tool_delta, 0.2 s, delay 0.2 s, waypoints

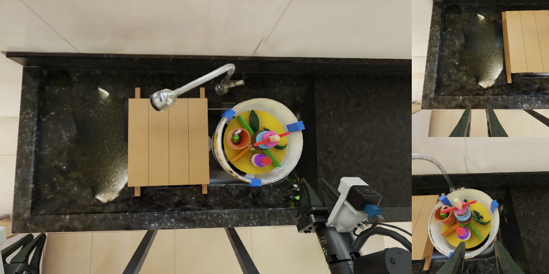R 255 408 -65, 2 59 81, 100 0 -2, 40. L -317 431 -174, 0 82 57, 100 0 1, 22. Camera 692, 6 99 8, 100 -6 0

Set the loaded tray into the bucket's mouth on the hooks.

R481510487502498498499 L500499499501500500501
